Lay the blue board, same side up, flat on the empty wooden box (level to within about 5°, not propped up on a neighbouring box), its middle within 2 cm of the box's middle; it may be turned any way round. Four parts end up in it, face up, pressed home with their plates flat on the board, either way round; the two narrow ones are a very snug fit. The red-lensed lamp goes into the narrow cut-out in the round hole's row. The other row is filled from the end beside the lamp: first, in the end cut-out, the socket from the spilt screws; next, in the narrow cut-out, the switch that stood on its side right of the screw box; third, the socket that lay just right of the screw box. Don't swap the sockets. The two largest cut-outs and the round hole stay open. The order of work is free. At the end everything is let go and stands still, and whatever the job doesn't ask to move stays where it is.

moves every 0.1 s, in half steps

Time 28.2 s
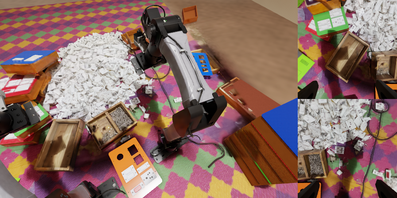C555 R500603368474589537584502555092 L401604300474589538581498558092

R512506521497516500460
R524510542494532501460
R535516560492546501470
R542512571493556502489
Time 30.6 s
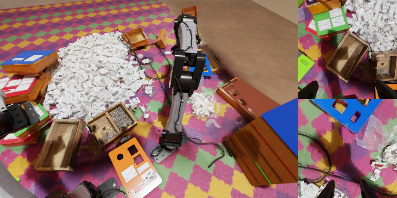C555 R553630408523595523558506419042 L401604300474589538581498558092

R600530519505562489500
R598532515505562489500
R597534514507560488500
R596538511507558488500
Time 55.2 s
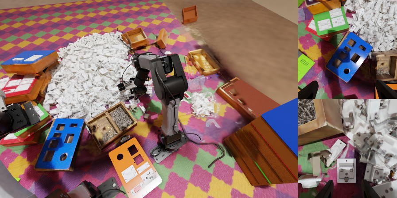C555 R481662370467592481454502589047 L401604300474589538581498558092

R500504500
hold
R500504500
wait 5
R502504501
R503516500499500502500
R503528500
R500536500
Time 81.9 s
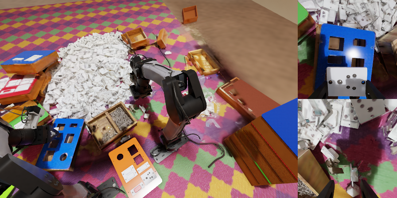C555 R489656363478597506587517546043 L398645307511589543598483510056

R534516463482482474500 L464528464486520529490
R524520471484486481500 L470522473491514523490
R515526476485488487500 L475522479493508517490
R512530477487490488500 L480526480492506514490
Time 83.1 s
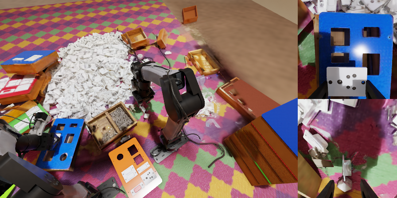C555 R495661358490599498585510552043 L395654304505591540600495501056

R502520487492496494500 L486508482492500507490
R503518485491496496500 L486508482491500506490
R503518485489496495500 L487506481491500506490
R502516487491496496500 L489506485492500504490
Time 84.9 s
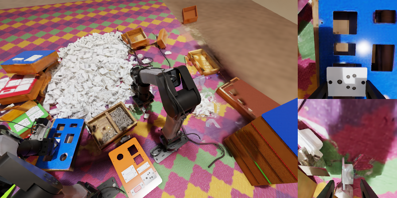C555 R496668356493599493583510555043 L393660300501593536600498502056

R496516505 L497510508
R495516506 L498512506
R495516506 L500516507
R497518508 L500518507
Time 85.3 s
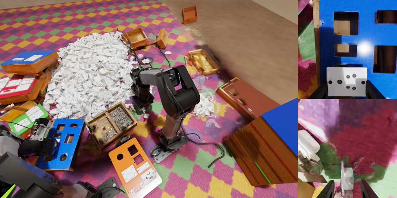C555 R496671356493599493583510555043 L392661300500593537600500501056

R496514505 L501516506
R496508505 L501514506
R498504506 L501512506
R496504505 L501512506
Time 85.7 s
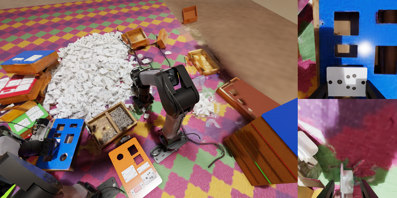C555 R496672356492600494583510555043 L392661300499593537600500501056

R498504503 L502510504
R498504503 L502510504
R498502503 L502510504
R499502502 L502506504
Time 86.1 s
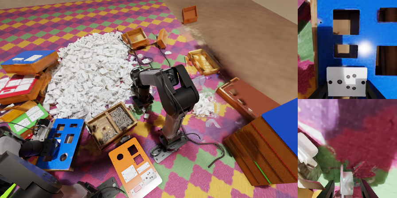C555 R495672356492600494583510555043 L392662300500593537600500501056

L502502504
L502500504
L502500504
hold
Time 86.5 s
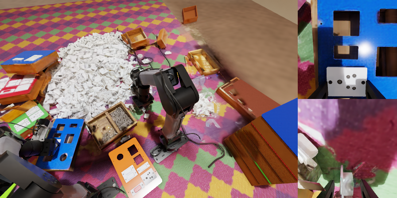C555 R495672356492600494583510555043 L392662300500592538600500501056

hold
hold
hold
L503500500500500497514
L503500500498500499512
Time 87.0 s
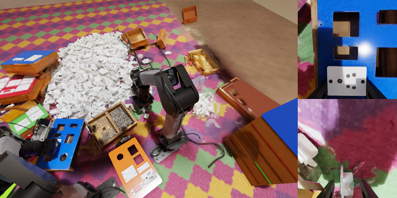C555 R495672356492600494583510555043 L392662301500592539600500501063

L501500498498500499508
hold
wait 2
L501482498
L501466498
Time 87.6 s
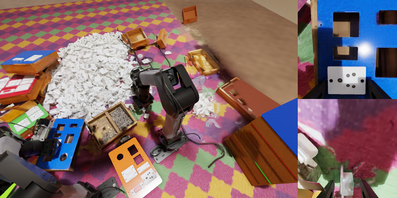C555 R495672356492600494583510555043 L392662301500592539600499501068

L497464510
L493468520
L493478517
L499486512
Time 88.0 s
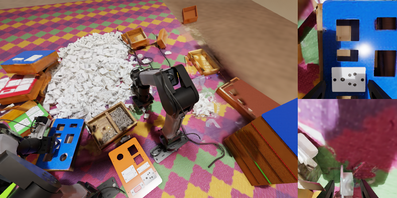C555 R495672356492600494583510555043 L392660302500592539600499500068

L498498506500496500470
L498504506499496502470
L497516508499498502485
L499526504
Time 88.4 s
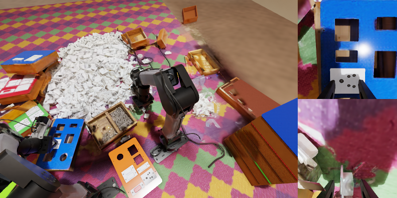C555 R495672356492600494583510555043 L392660302501592538600498501038

L499522504
L496512505
R500500500502500501467 L498510503
R500500500500500500467 L498510503
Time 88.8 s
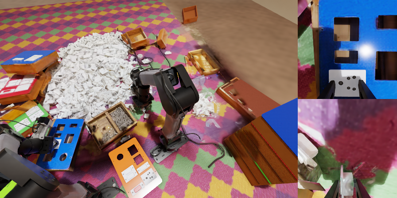C555 R495672356492600494583510555027 L392662302502592538600498501038

R500500500500500500483 L498510503
R500500500500500500486 L498510503
R500500500500500500486 L498510503
R500500500500500500486 L499510502
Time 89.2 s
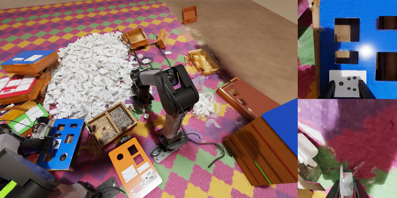C555 R495672356492600494583510555025 L392662302502592538600498501038

L499510502
L499510502
R500472500 L498480503499498502540
R500442500 L499450504499498502540
R502398501503500502490 L506418522501490496524
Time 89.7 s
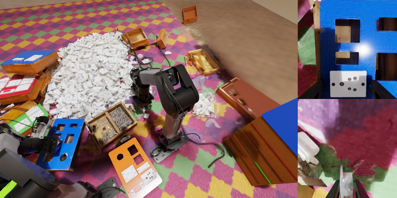C555 R495670356493599493583510555025 L392660303502592539600498501078

R500360503506500502490 L509386541503484492505
R498358499509502504490 L518398550504480488500
R498372493509504501490 L530424544503478482500
R501398486506506499490 L537452534499476477500
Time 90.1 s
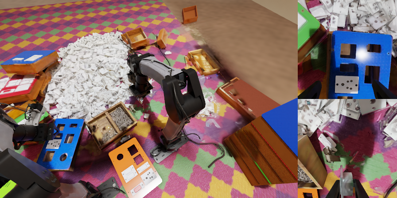C555 R492650360489599501582509556025 L393647312502591541600495508082

R488424496513516502490 L541460545500472473500
R473440510526524509490 L542458561501470471500
R459458519534530515490 L548456570502468470500
R446468533541534522490 L550454571504466468500
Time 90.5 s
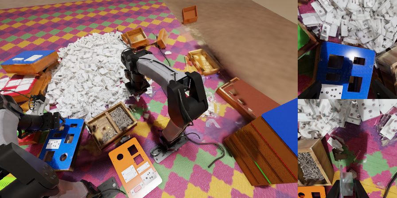C555 R489644359488599508585506553025 L398644319507591541597485517082

R440482541543538529490 L553454566502466467500
R438488541544538532490 L554454565502466467500
R434482543542540538490 L558456563499466467500
R430472545543540544490 L561456562499466467500
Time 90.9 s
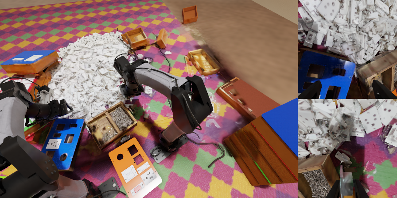C555 R479646361480594527591507541025 L408640331515589543590469532082

R429464542542538551490 L565456560496466468500
R429458540540538554490 L566458558496468468500
R431452534537536557490 L567458554494468468500
R429444532535536560490 L569458551492468467500
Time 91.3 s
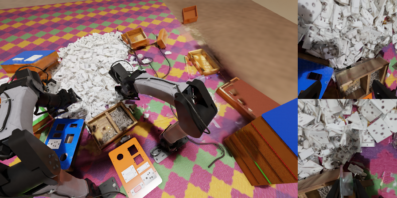C555 R471647362469585542593519530025 L418636340522588542580459544082

R434440526531534562490 L572458548492468467500
R436436523530534564490 L574460544491470469500
R440430518528532567490 L576460541489470467500
R443426513524530569490 L576460541488470469500
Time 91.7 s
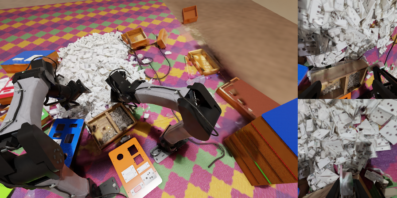C555 R463645361458573553590537522025 L430633348529586541567451555082

R449424512522528568490 L574462534487472471500
R456422513520524564490 L566466526487474473500
R462424512516522559490 L555468520489478477500
R472430514513518547490 L533474512492484484500
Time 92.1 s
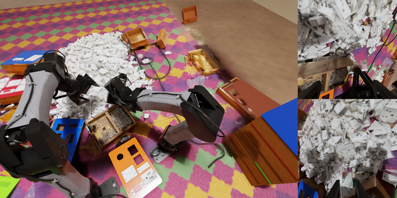C555 R458642359449561560583554516025 L440630352535585539555447565082

R478434513514516542490 L529474511495486486500
R482438511512514538490 L529476508495488489500
R485442507511512535490 L531476508495490489500
R487442508510510534490 L530474510497492490500
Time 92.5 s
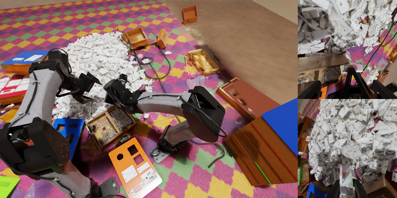C555 R456640358445556562578561513025 L443629353537585538549447569082

R487444508511510533490 L526476509497494490500
R489446509511508533490 L521476508499494492500
R488446506509508531490 L522476507498494493500
R488446506510508530490 L522476507498494493500
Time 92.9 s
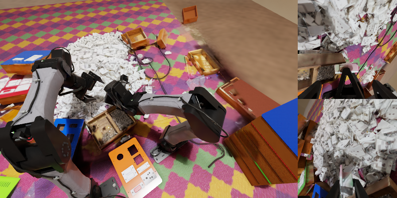C555 R455640358443552563574566512025 L446629354538584538546447572082

R490444507510508527490 L518478506499496494500
R493448510509506524490 L512480504
R496452512509506521490 L506482502
R496454512510506520490 L506482502
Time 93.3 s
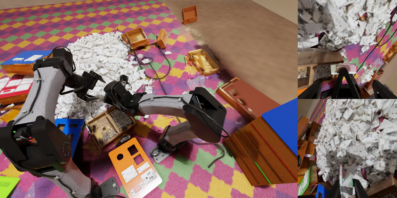C555 R454638357442550564572568512025 L447628355539584538544447573082

R496456512510506520490 L506482502
R496460512510506517490 L506482502
R497472508506504512490 L506484502
R496484505502502507490 L506490499
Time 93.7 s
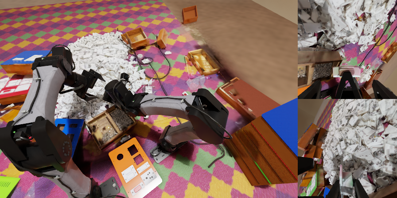C555 R454633359440543567567573513025 L448626355539584538543446572082

R499494502 L504496498
hold
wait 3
L504508505498504499500
L510516510496508499500
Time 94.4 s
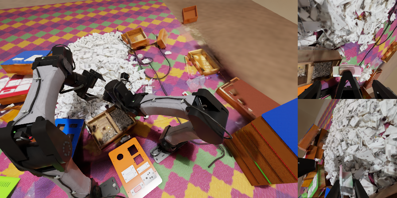C555 R454633359440542568566574513025 L448626355540584538543446573082

L515522511496506499500
L517526507496506499500
L512518504
L508520503
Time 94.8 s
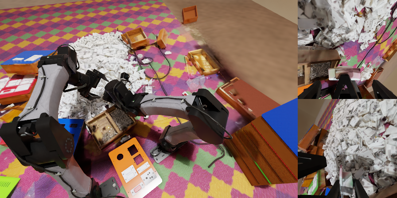C555 R454633359440542568566574513025 L451628356541584535545448572082

L508524503
L509528504
L508530506
L509526509
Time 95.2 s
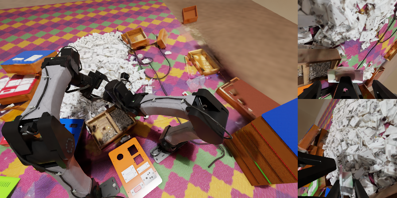C555 R454633359440542568566574513025 L453630356542584533545448573082

L504522508
L501518508
L497514508
L495510506
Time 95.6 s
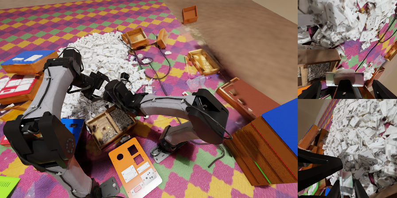C555 R454633359440542568566574513025 L454631356542584534545448573082

L496510505
L496512505
L495508504
L496502502
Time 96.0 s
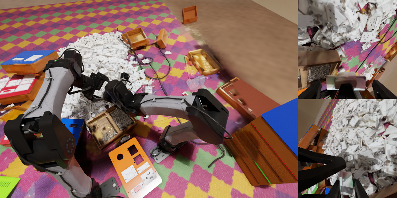C555 R454633359440543568567573513025 L453633357542584534545448573082

L496500502
hold
hold
hold
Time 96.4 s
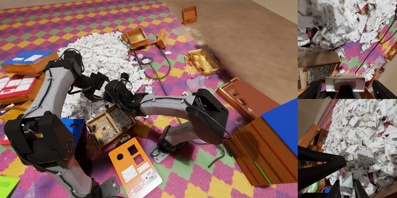C555 R454633359440543567567573513025 L453633357542584534545448572082

hold
hold
hold
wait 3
L500498497500500500461
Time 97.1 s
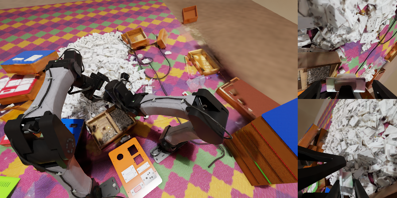C555 R454633359440543567567573513025 L453633357542584534545448572072

L501498498500500500461
L500496500500500500480
L500496500503500500487
L500496500503500500487
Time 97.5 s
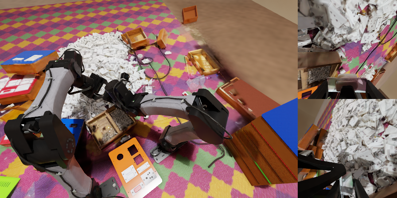C555 R454633359440543567567573512025 L453634357541584534545449573057

L500496500502500501487
L502494501
R499496502 L502494501
R499498502502500501514 L502494501
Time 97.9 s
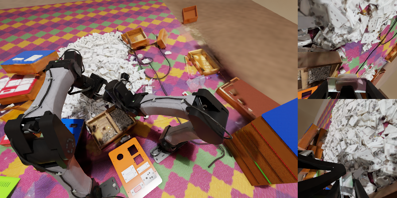C555 R454633359440543567567573512025 L453634357541584534545449573057

R497498500502500501511 L502494501
R497498500502500501508 L499494502
L502496501
hold
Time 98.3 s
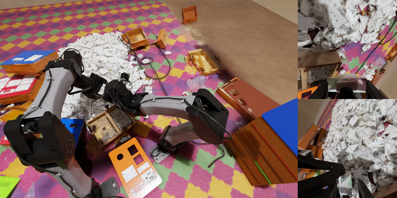C555 R454633359440543567567573512035 L453633357541584534545448573057

hold
R516488485
R533478465
R550480469499502487517
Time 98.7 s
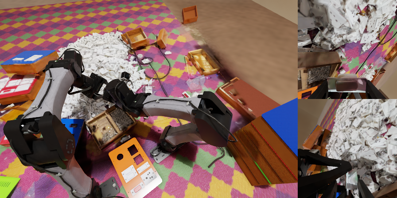C555 R455630357438540567564575514035 L453633357541584535545448573057

R560498482498506472517
R557534517493510455509 L481484496
R551556542491510444500 L462466492502502501490
R550566557490508439500 L437460484506506505490
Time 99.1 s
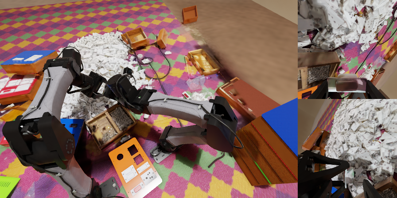C555 R459624357441543568569571514051 L453631357541584536546447572057

R549572558487506436500 L417466474507512510490
R549570551485502439500 L411488459505518514490
R547566544481496444500 L416494456508522516490
R549566541480496446500 L420500457513528519490
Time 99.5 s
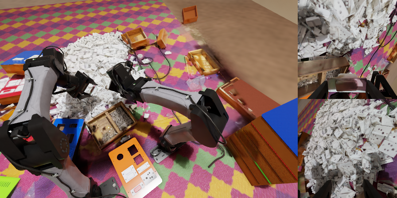C555 R465629368457558570584554507051 L439628355537585539552447567057

R552566538478494449500 L423504453515530523490
R552566533475492449500 L424514444514532525490
R556566531473492453500 L424524444513532527490
R559566528469492455500 L423528446513534529490
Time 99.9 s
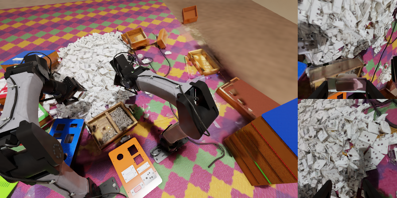C555 R471633378469569566592539503051 L427628348532585541565449556057

R559568524467492456500 L421528449515534531490
R562568520465492460500 L422524450516536532490
R564568514464492461500 L423522449515536533490
R568568512463492463500 L426524446514536535490
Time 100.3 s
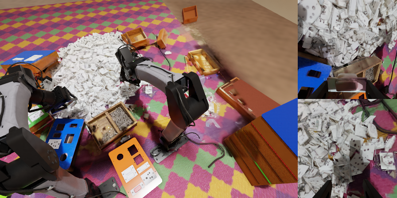C555 R478638386480579558597525500051 L416632340526587543579455543057

R567566510460490466500 L428526442514536535490
R568566505459490468500 L433528439512536534490
R570566502457490471500 L434528437511536535490
R571568495457490474500 L437528437510538534490
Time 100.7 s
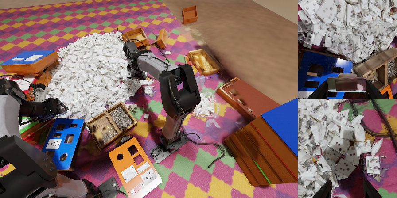C555 R487642393488586549599515498051 L406636330519588544590466528057

R571570490455490477500 L440530436507538535490
R568574485455490480500 L446540435505538534490
R565576483456490483500 L453548436504536532490
R546564474462492484500 L467536456503528522490
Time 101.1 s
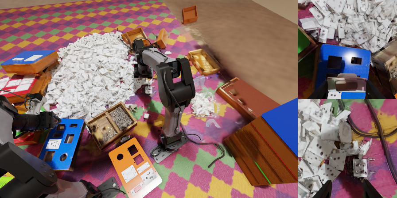C555 R498649398494593537600507497051 L397642319512589544598481512057

R537562470465492487500 L472538467503524520490
R532560469468492489500 L475540477504520518490
R536562472470494490500 L478546472502516514490
R531556471471496492500 L481532479502512511490
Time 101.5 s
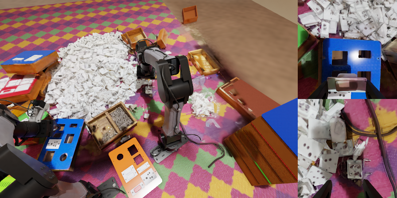C555 R501654398496595531600505498051 L395648315509590543599489503057

R525554469473496493500 L482526487502508507490
R518552466475496494500 L487526491504506505490
R518554469476496492500 L493530490
R519556467476496492500 L493530490
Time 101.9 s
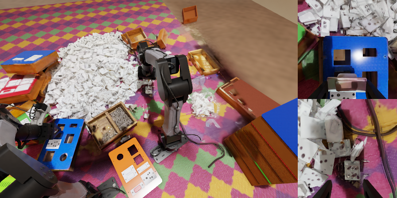C555 R502656398497596529600504499051 L394652314508589544600492500057

R518556469478498493500 L493524492
R518556469479498495500 L493524492
R518558469479498495500 L494526491
R518560466478498493500 L495528489
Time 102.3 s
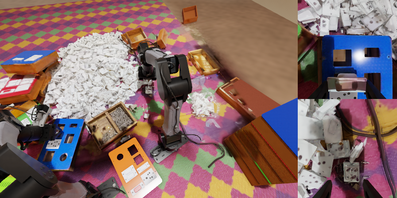C555 R503657399497596529600504499051 L394654314507589545600493499057

R517558463478498493500 L494522491
R517554463478498493500 L494518491
R517550463478498493500 L496514492
R517548463478498493500 L497514490
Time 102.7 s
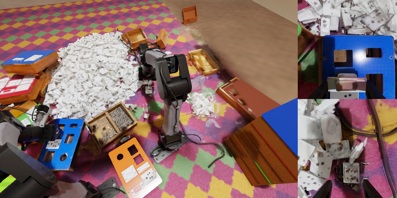C555 R503658399497596528600504500051 L394655314506589545600494499057

R517548463478498493500 L497514490
R516548465479498495500 L497514490
R513542465479498495500 L499514492
R508526471485498497500 L504514495
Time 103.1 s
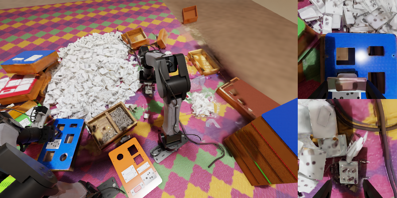C555 R504663397498597523600502500051 L392655313505589545600494500057

R504510481491500499500 L506512499
R504502488 L506510499
R504500491 L504508501
R502498494 L504504501
